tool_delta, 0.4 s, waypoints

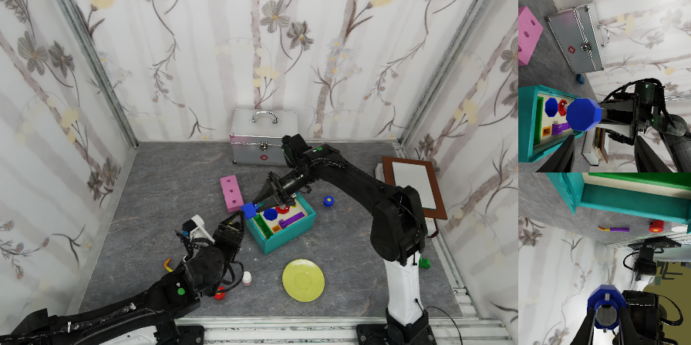R 1 683 434, -80 49 -34, 47 19 -86, 24. L -54 655 366, 33 12 94, 22 -97 5, 55. Camera 881, 0 78 63, 100 0 0

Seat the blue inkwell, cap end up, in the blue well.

R531509468497556432476 L498488498502500500501
